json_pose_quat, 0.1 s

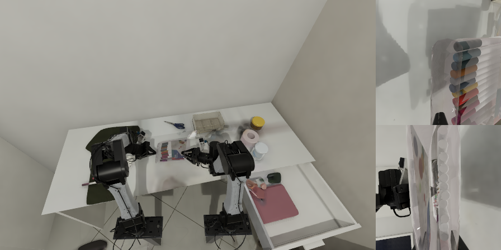R 333 -7 79, 31 93 -18, -2 -18 -98, 25. L 356 162 62, 20 -69 -70, 2 -71 71, 0. Camera -122 0 883, 64 -3 -77, -3 -100 2
{"right": {"position": [0.333, -0.007, 0.079], "rotation": [0.631, -0.759, 0.110, -0.113], "gripper": 0.025}, "left": {"position": [0.356, 0.162, 0.062], "rotation": [0.380, 0.919, 0.046, 0.089], "gripper": 0.000}}

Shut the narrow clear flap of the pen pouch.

{"right": {"gripper": 0.000}, "left": {"position": [0.357, 0.152, 0.053], "rotation": [0.379, 0.920, 0.046, 0.089]}}
